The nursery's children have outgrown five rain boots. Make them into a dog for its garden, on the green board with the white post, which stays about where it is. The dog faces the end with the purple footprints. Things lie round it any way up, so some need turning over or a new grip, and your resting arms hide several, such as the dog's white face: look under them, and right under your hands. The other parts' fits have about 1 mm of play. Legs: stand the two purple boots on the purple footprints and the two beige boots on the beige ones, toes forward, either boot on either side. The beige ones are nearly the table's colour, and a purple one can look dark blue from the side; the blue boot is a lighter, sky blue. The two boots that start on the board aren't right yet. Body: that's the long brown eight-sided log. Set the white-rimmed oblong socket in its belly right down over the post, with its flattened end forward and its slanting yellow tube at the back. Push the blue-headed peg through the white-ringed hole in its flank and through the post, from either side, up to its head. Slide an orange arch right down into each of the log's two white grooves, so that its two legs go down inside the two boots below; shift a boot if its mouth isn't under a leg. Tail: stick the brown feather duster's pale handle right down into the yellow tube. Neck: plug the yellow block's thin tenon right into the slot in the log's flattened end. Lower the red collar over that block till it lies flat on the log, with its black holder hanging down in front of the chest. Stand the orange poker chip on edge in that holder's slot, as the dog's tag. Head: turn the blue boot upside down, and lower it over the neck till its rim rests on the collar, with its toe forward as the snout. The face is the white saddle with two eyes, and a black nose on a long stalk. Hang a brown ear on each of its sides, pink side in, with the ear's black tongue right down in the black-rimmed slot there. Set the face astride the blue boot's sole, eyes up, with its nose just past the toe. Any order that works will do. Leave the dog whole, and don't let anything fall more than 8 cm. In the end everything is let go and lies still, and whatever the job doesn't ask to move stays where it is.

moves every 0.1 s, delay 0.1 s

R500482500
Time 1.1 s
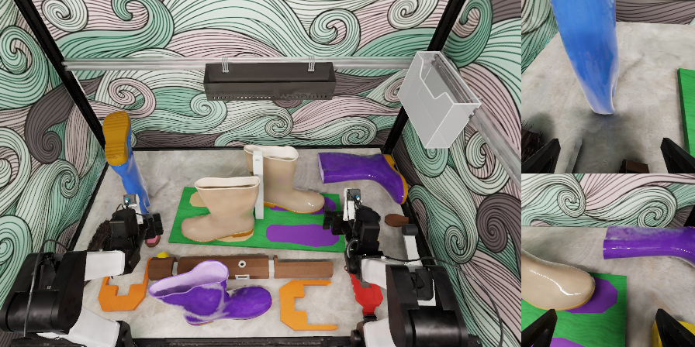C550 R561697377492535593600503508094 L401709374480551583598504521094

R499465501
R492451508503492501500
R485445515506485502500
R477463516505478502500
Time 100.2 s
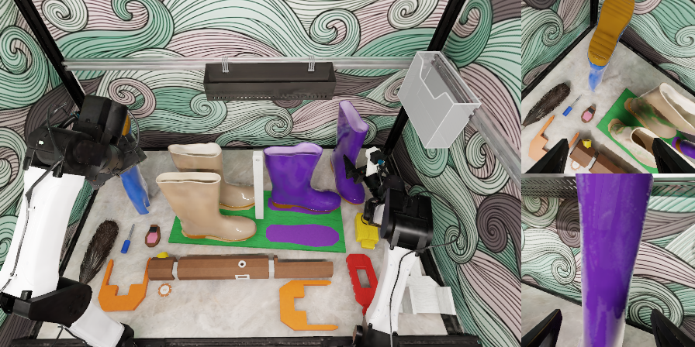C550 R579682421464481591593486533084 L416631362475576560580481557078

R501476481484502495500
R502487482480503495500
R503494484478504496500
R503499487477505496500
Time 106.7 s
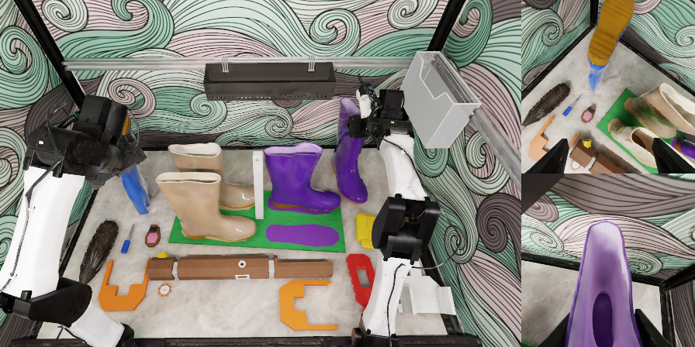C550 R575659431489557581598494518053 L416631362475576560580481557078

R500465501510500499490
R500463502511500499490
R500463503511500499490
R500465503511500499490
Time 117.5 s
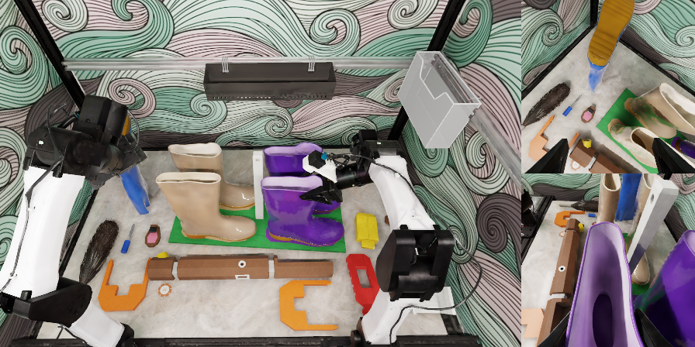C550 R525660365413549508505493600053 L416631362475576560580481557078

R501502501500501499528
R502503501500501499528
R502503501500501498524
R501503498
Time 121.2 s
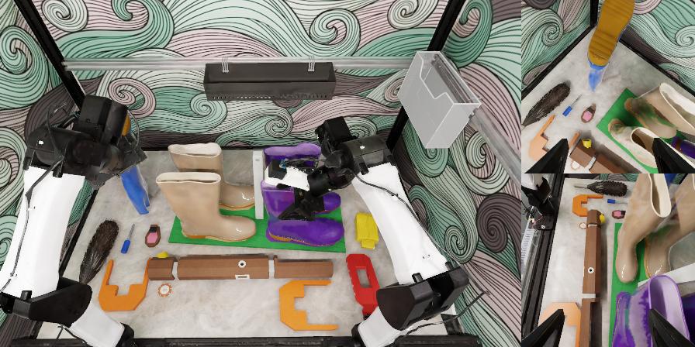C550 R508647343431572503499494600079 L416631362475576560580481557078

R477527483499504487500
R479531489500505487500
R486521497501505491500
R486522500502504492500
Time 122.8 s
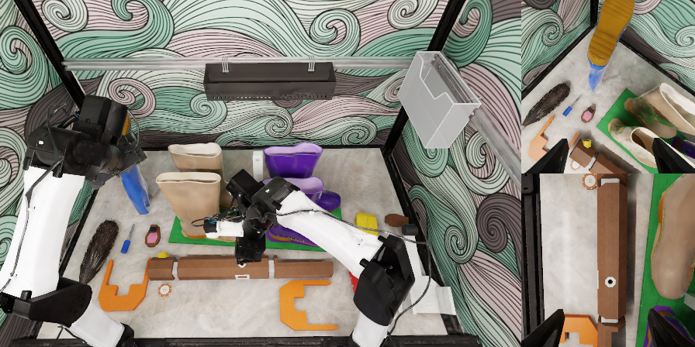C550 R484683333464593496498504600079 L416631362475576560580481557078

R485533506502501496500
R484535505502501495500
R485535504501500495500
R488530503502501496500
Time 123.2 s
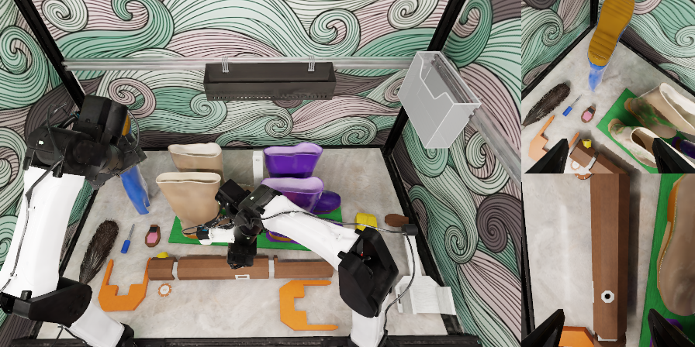C550 R480693334469595496499504600079 L416631362475576560580481557078

R490524503502501497500
R492520502502501498500
R493519501
R495517501502500498500
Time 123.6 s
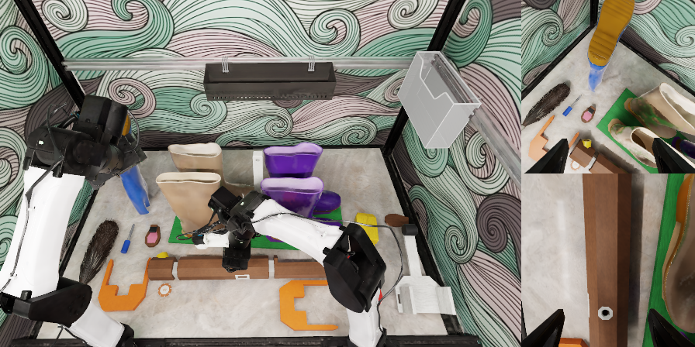C550 R477699334472596496499504600079 L416631362475576560580481557078

R495517500
R495517500
R496517500501500498500
R497516499
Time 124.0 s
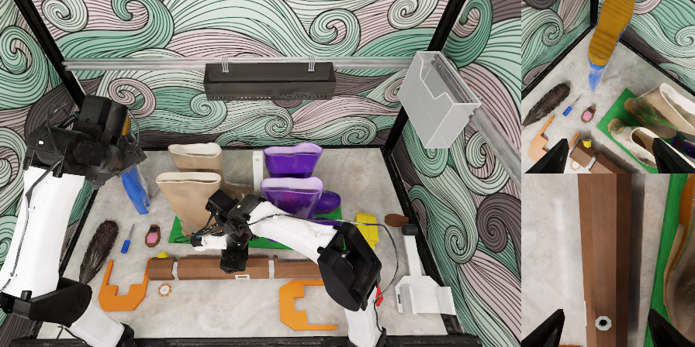C550 R476702334473596497499503600079 L416631362475576560580481557078

R498513499
R498510499
R499508499
R499508499
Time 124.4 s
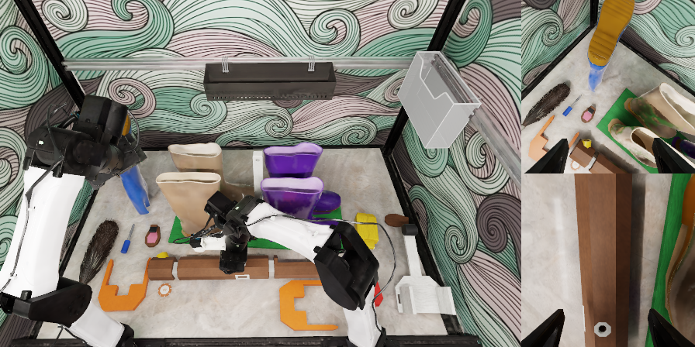C550 R476703335473596497500503600079 L416631362475576560580481557078

R499508499
R499508499
R500508498
R500505499
R500502500
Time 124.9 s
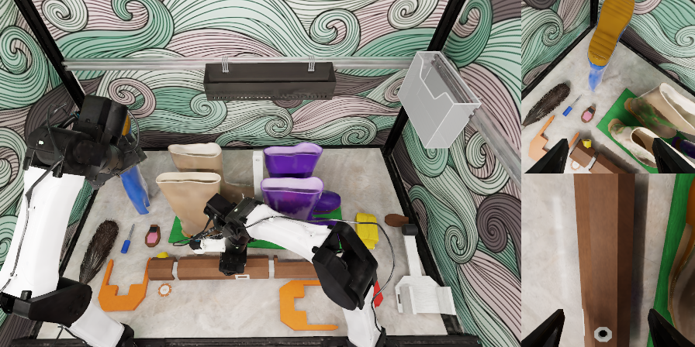C550 R476705334474597497499502600079 L416631362475576560580481557078

hold
hold
hold
hold
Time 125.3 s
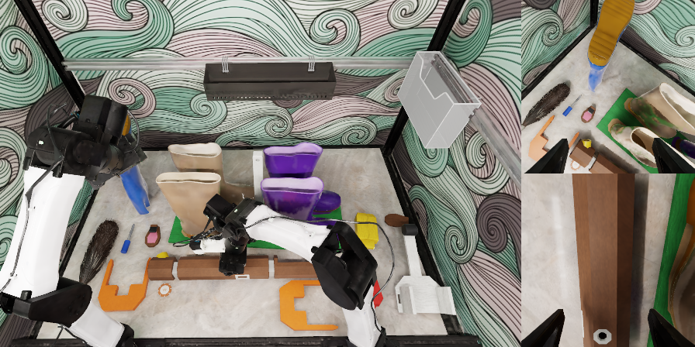C550 R475705334474597498499502600079 L416631362475576560580481557078

R497513499
R493525499501500500500
R491532499
R490530500502500500500
R489521503
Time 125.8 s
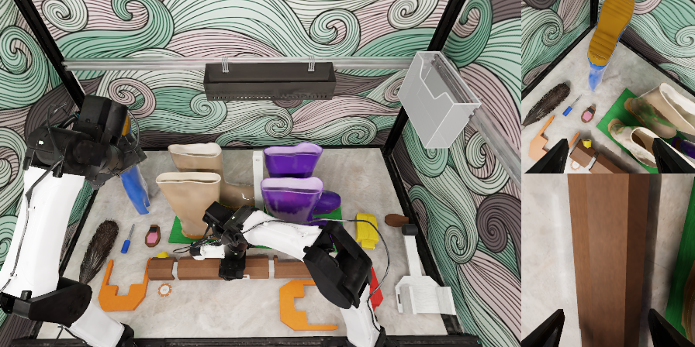C550 R475713333476597497499503600079 L416631362475576560580481557078

R490515505503500502500
R492510505502500502500
R495507503
R497505502501500501495
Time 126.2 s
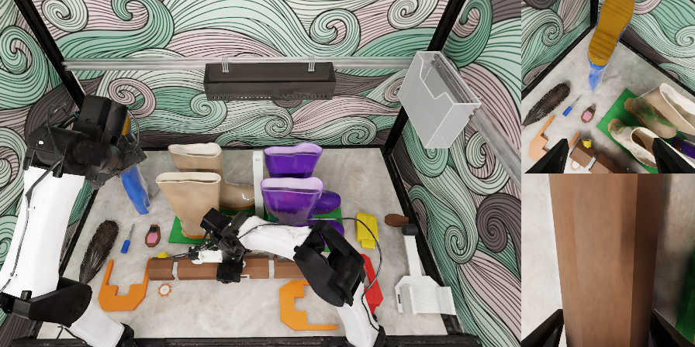C550 R472718333475597499499501600079 L416631362475576560580481557078

R497504501501500501495
R498503501500500500492
R499502500500500500495
hold
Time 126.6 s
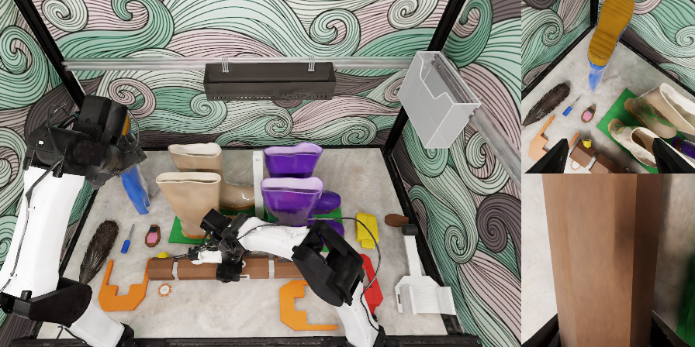C550 R472719334475597499499500600072 L416631362475576560580481557078

hold
hold
hold
R499500500500500500488
R499500500500500500488
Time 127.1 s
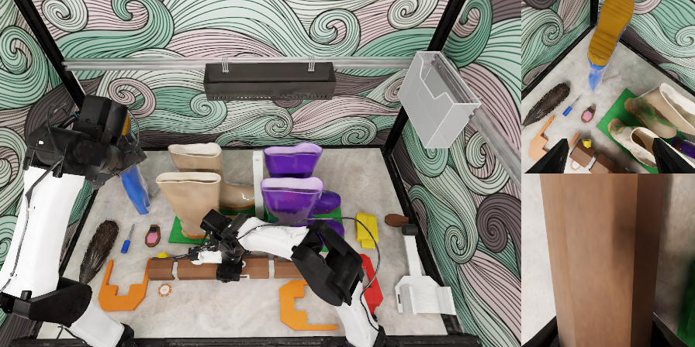C550 R472720334475597499499500600068 L416631362475576560580481557078

R499500501500500500494
R500500501
hold
hold
R500500501500500500460
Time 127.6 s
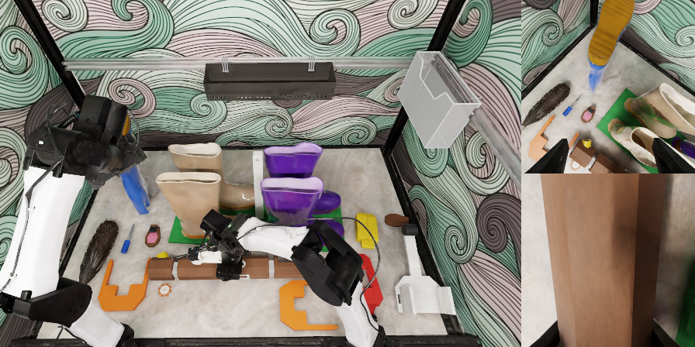C550 R472720334475597499499501600062 L416631362475576560580481557078

R500500501500500500460
R500500501500500500460
R500500501
R500500501
R500487500
R500474500
R500462500
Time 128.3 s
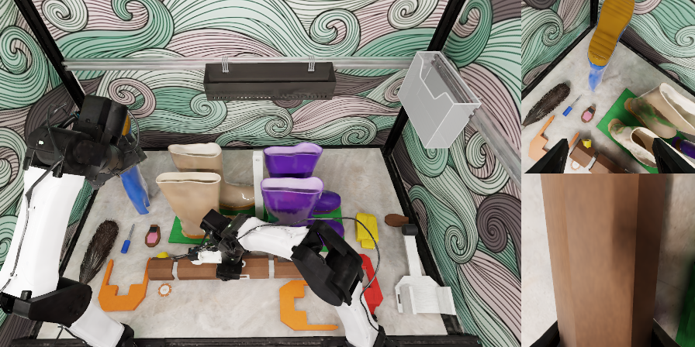C550 R472719334475597499499501600062 L416631362475576560580481557078

R499453500
R498459501501500503490
R498468500502500504490
R499475499502500504490
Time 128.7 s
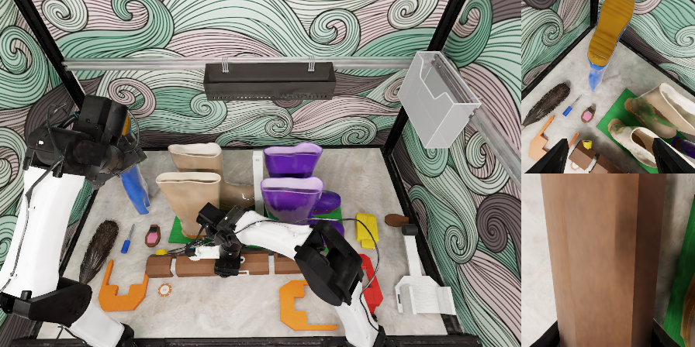C550 R472713334478598498499502600062 L416631362475576560580481557078

R498476500502500505490
R496476501503500505490
R495476502503500506490
R495476502503500506490
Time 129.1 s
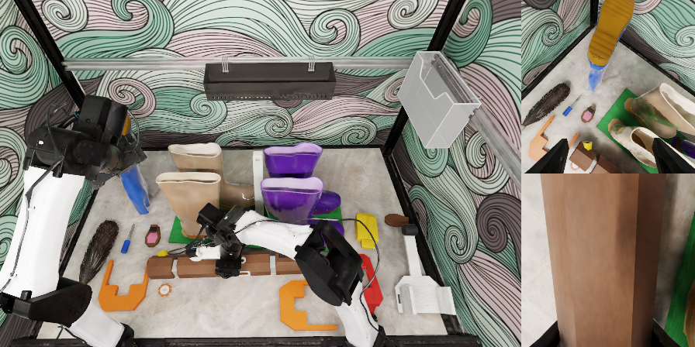C550 R473713333480598497499503600062 L416631362475576560580481557078

R495479502503500506490
R495486502502500504490
R496495501
R498502500
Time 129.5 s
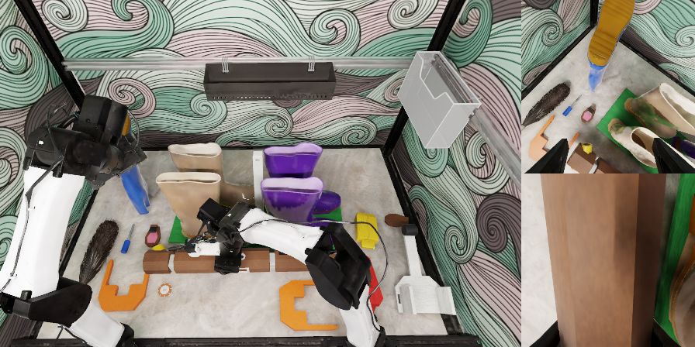C550 R472707334475597500499500600062 L416631362475576560580481557078

R499504499
R500505499
R500505499
R500504499
R500504499
R500504499
R500504499
R500504499
R500504500
R501491503505500499490 L511496499503505497500
R502477506511501498490 L521492497505510495500
R504463509517501497490 L532487495507514492500
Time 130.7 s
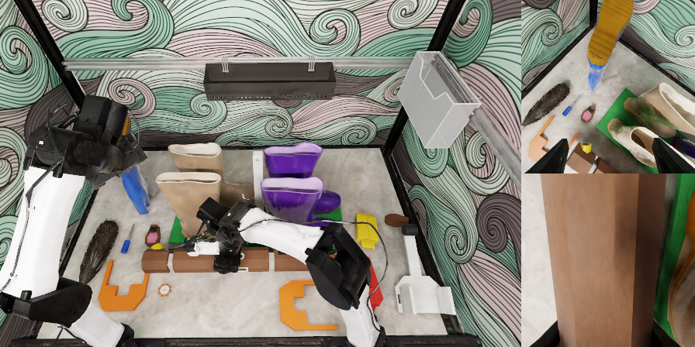C550 R472706334475597501499499600062 L417631362477576560581481556078

R506449512522502498490 L536482494509517491500
R506445514522502500490 L531484496508515492500
R508439516524503500490 L532485496508515492500
R510440517525503499490 L535485497509516491500
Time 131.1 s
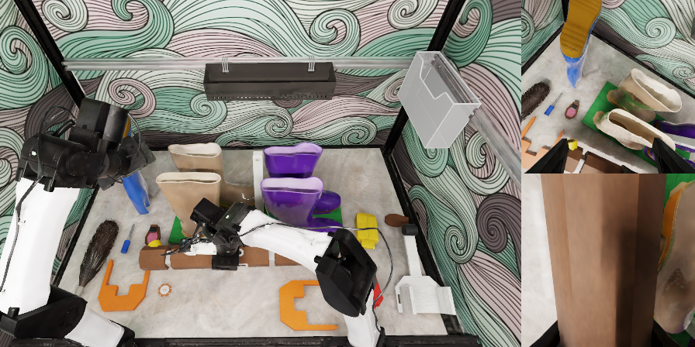C550 R472697335477596514498485599062 L427627360491573568586471542078

R511449515523503498490 L533486497508515492500
R513447515524503498490 L534483496509516492500
R514443516525503498490 L536480496510516491500
R513446516524503499490 L533483497508515492500
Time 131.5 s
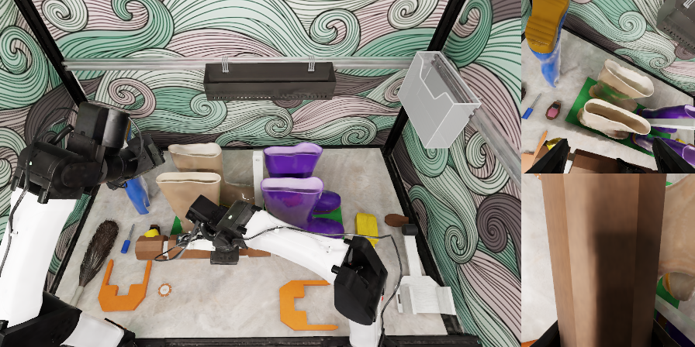C550 R473686337478593531498468595062 L436624358507568573588462527078

R513441517526503500490 L534481496509516491500
R514438517527503500490 L536480495510517491500
R513443517525503499490 L533481495509515492500
R514439518527503500490 L532480494509515492500
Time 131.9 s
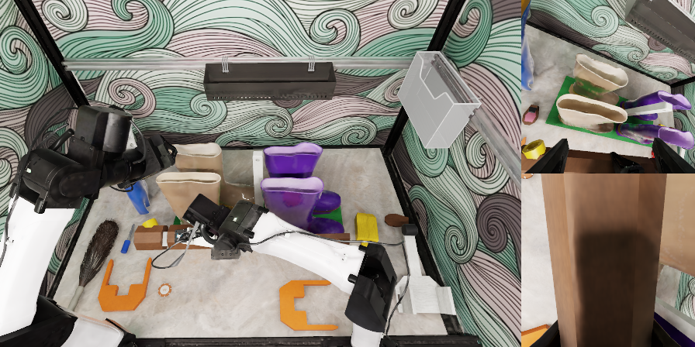C550 R475675339479586546499452588062 L446620356522563575588455512078

R515436519529503500490 L530480495509514492500
R515441518527503500490 L525483496508512493500
R514436522528503501490 L518486497507509494500
R512432526530504502490 L510489499505505496500
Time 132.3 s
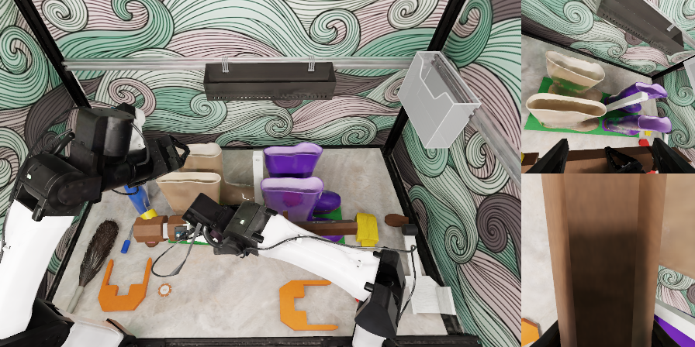C550 R477665341481578560496438579062 L453617354534557575586449500078

R510436526528504503490 L507491500504504497500
R510435531529504504490 L505492500504503498500
R510433536530504504490 L505492500504503498500
R510437536529504505490 L505492500504503498500
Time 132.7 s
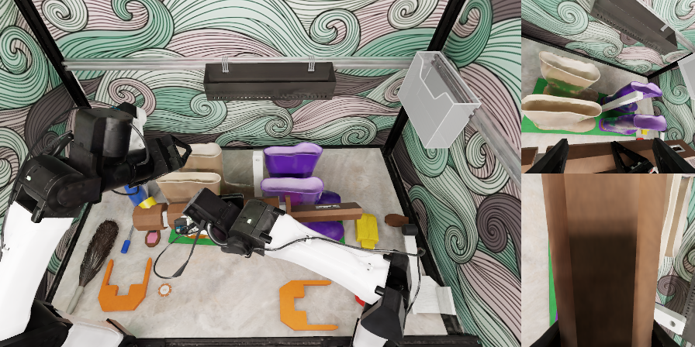C550 R478656346480567572493426567062 L454616354536556575585448498078

R512438542530506505490 L504494500503502498500
R514440547530506505490 L502496500
R514445545529507504490
R515446546529506505490
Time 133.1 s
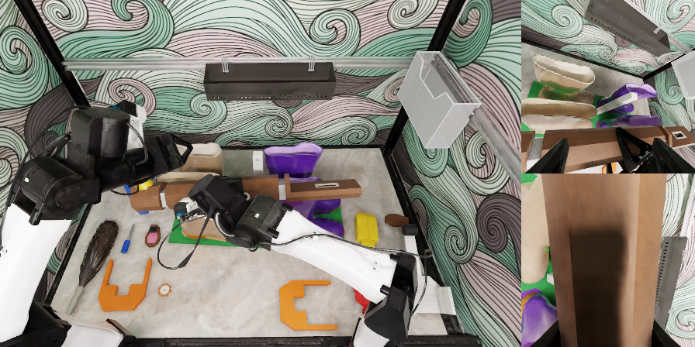C550 R478646356478552583493415552062 L455614354538553576584447494078

R514443546530506505490
R513448535526506506490
R513446532525506508490
R512448531525505508490
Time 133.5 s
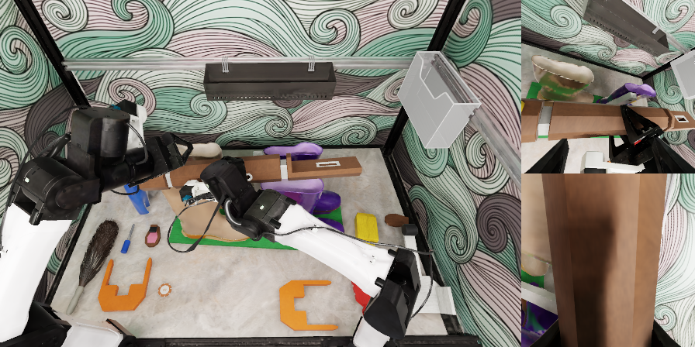C550 R479641368478537590491407536062 L456614354539552576584446494078

R514453533525505508490
R515456534524505508490
R512461525520505508490
R508465521519504508490
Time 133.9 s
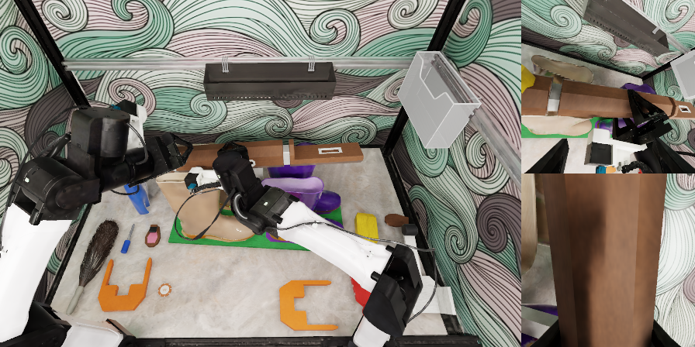C550 R481636376478524595492403523062 L456614354539552576584446494078

R506472520518503508490
R506479520516504507490
R507481518513504506490
R507482513512504506490
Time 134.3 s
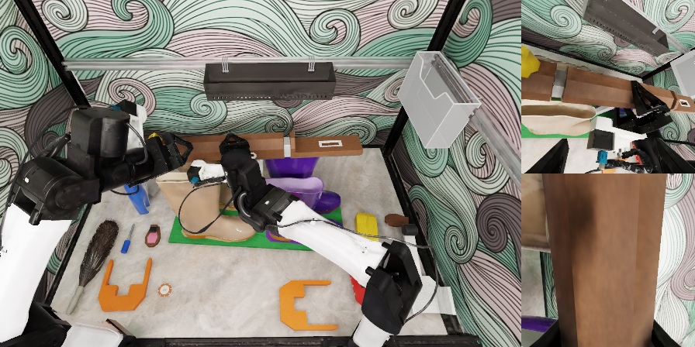C550 R481635381477515596494401513062 L456614354539552576584446494078

R508481509511504507490
R509483508511504507490
R510485509511505507490
R510486509510505507490
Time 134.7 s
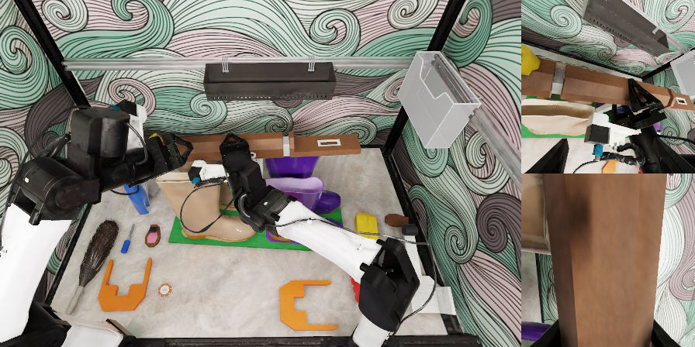C550 R481636383477511597493401510062 L456614354539552576584446494078

R510486509509505507490
R510486508508505506490
R510487507507505506490
R509487506507505505490
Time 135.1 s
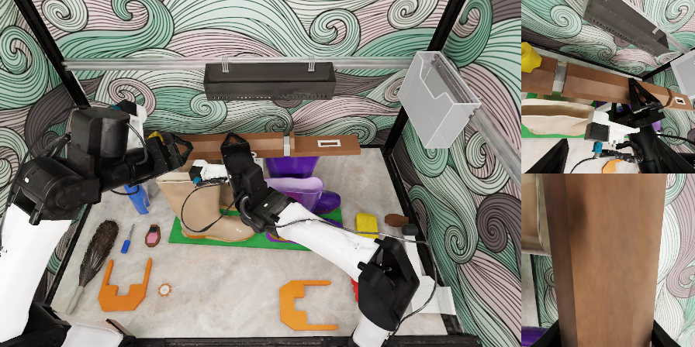C550 R481636383477508597495400507062 L456614354539552576584446494078

R509487506506505505490
R509487506506505505490
R509487506506505505490
R508487505506504505490
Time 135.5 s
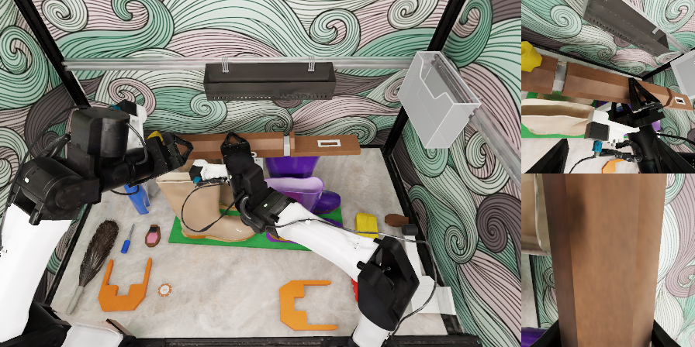C550 R481636384477507597495400506062 L456614354539552576584446494078

R507488503505504505490
R505488501504503504490
R503489500503501503490
R501492499502500502490
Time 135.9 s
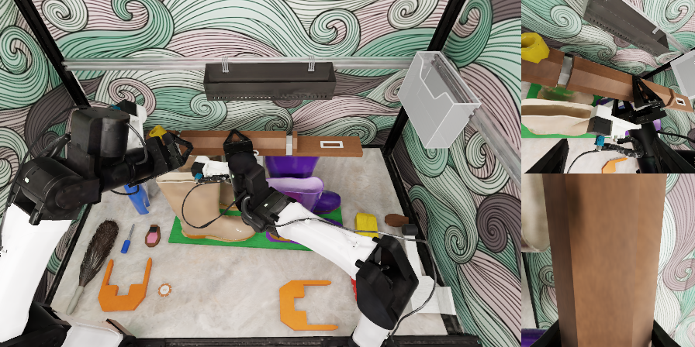C550 R483634385480503598498400503062 L456614354539552576584446494078

R500495499
R500497499
R500498499
hold
